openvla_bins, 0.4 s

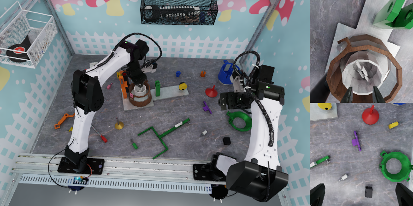R 319 -5 748, -6 8 100, 100 -7 6, 93. L -81 -102 931, 12 48 87, 54 71 -46, 26. Camera 845, 1 -56 -83

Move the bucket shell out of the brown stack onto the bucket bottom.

128 128 128 128 128 128 255 128 127 128 128 129 128 72
